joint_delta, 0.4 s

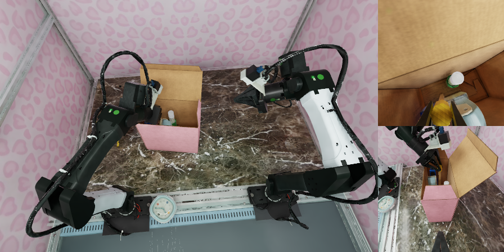R joints 4 74 88 -73 -57 -55, 243 -143 342, 21 86 -46, 97 -24 0, 0. L joints -25 71 67 -43 3 3, 309 143 232, 59 -34 -73, -50 -87 0, 21. Camera -164 39 869, 52 -2 -85, -8 -100 -3

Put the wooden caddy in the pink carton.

L506481453532513514479
